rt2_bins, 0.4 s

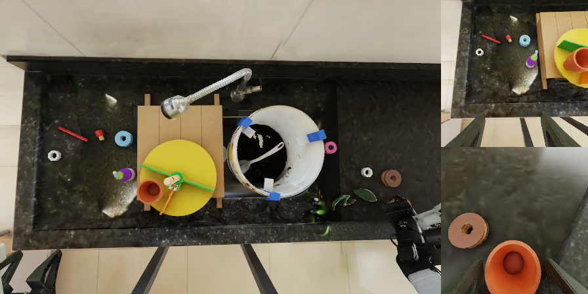R 315 -634 46, 40 -58 -71, -82 -57 -1, 77. L 289 308 262, 57 -1 -82, -2 -100 0, 69. Camera 459 -10 692, 8 -7 -99, -1 -100 6

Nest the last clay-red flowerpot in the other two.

0 128 128 128 127 129 128 205 128 128 128 128 128 128 66
